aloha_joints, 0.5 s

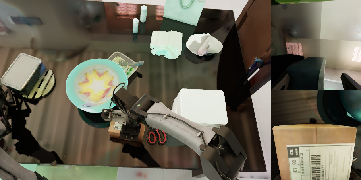R joints 51 114 90 -53 -2 -30, 259 32 80, 9 20 -98, 99 -15 6, 92. L joints 43 123 47 64 32 -83, 417 581 73, 96 17 -20, 20 2 98, 92. Camera 7 13 903, 44 0 -90, 3 -100 2
[0.750, 2.141, 0.816, 1.110, 0.555, -1.452, 1.00, 0.899, 1.987, 1.564, -0.919, -0.042, -0.530, 1.00]

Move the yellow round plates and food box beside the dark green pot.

[0.740, 2.180, 0.822, 1.084, 0.534, -1.445, 1.00, 0.888, 1.993, 1.567, -0.930, -0.093, -0.533, 1.00]
